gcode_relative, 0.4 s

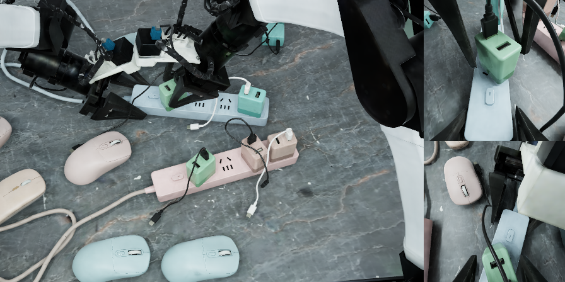R 361 8 67, -8 63 -77, 99 14 0, 47. L 378 66 17, -19 -85 -50, -98 21 2, 57. Camera -119 -12 724, 50 -4 -87, -9 -100 0

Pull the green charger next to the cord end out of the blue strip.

T1 G91 G1 X-0.5 Y0.2 Z0.3 A0.0 B-0.3 C0.1 S2.9
T2 G91 G1 X0.6 Y0.6 Z0.0 A0.0 B0.1 C0.1 S14.0
